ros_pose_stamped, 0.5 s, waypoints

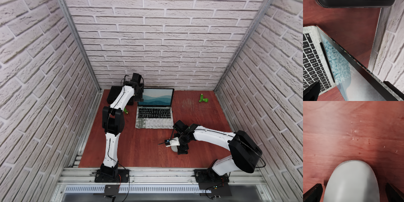R 173 -115 23, -3 19 -98, 100 10 -1, 93. L 538 144 160, 50 -23 -83, 86 0 51, 93. Camera -130 81 879, 64 -2 -77, 0 -100 2
right_pose: {position: {x: 0.1731, y: -0.1149, z: 0.0234}, orientation: {x: -0.668, y: -0.737, z: -0.063, w: 0.076}}
right_gripper: {position: 0.0926}
left_pose: {position: {x: 0.5383, y: 0.1442, z: 0.1602}, orientation: {x: 0.699, y: 0.654, z: 0.108, w: 0.266}}
left_gripper: {position: 0.0926}

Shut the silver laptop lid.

right_pose: {position: {x: 0.1730, y: -0.1154, z: 0.0220}, orientation: {x: -0.668, y: -0.738, z: -0.064, w: 0.077}}
left_pose: {position: {x: 0.4083, y: 0.1447, z: 0.1502}, orientation: {x: 0.782, y: 0.594, z: 0.063, w: 0.179}}
